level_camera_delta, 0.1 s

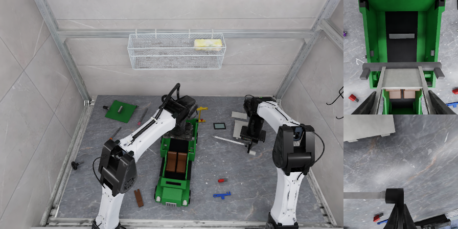R 360 822 476, 4 97 -22, 91 -13 -39, 8. L 26 730 475, 4 97 26, 99 -1 -13, 70. Camera 899, 0 78 63, 100 0 0

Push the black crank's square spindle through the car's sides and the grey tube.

R469493484497483511492 L500500500500500500460
